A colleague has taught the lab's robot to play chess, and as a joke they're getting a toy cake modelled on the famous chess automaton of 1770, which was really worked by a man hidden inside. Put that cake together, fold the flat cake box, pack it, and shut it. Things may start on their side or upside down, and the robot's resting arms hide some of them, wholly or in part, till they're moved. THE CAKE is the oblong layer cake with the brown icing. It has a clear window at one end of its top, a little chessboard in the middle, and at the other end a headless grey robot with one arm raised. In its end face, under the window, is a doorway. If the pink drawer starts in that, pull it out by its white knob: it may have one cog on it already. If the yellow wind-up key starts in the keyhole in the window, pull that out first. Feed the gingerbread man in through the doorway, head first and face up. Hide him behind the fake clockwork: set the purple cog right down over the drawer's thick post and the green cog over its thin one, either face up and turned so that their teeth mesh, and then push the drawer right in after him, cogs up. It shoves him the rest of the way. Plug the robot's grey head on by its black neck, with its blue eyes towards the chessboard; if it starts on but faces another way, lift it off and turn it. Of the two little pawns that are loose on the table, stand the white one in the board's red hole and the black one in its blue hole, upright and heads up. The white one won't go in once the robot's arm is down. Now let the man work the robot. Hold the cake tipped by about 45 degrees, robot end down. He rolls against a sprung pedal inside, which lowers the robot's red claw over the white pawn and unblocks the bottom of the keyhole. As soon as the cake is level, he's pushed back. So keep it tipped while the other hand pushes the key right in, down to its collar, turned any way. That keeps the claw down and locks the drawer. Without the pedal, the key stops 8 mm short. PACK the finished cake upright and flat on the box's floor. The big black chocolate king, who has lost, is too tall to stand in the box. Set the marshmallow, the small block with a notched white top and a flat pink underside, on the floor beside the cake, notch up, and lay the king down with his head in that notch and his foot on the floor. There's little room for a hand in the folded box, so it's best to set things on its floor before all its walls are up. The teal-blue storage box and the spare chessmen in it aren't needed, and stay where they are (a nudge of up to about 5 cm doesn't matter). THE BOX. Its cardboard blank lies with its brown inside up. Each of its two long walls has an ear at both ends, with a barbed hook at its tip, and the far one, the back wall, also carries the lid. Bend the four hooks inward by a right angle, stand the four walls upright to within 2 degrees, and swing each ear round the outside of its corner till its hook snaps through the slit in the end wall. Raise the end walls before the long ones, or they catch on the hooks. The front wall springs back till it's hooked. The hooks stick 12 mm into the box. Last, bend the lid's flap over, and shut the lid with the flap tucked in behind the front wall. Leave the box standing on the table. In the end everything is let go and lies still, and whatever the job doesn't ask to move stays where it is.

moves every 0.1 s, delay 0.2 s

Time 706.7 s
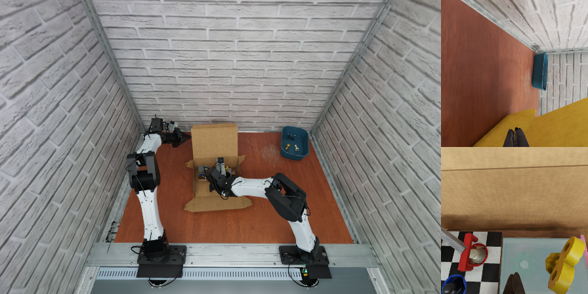C551 R500713374493564576600504506000 L460689419581542541544410504000

R511529489491498493500 L494501503501498503500
R511529489491498493500 L494501503501498503500
R511529488491498493500 L494501503501498503500
R510529488491498493500 L494501503501498503500
R510529488491498493500 L494501503501498502500
R511529488491498493500 L495501502
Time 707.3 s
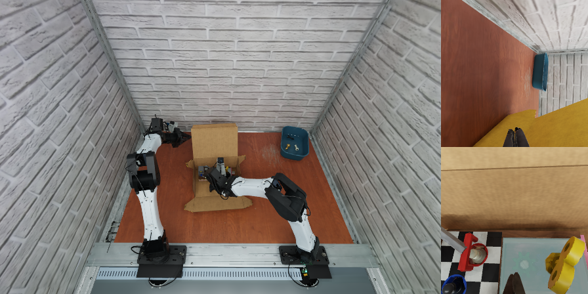C551 R500713374493564576600504506000 L460689419580543542545411505000

R511529489491498493500 L496500501
R511529488491498493500 L497500501
R511529488491498493500 L498500501
R510529488491498493500 L498500500
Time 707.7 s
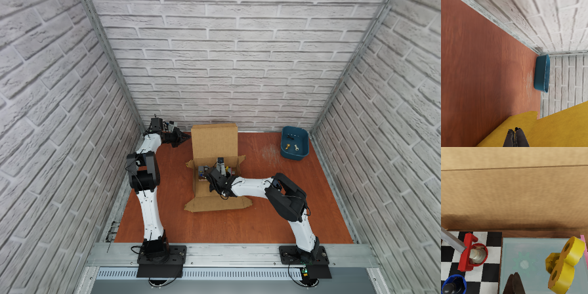C551 R500713374493564576600504506000 L459689420579544543546411505000

R511529488491498493500 L507497499
R511529488491498493500 L517495498
R511529489491498493500 L526493496
R511529488491498493500 L532489494
R511529488491498493500 L529478491503500500500
R510529488491498493500 L520467489506499500500
R511529488491498493500 L510461485507499500500
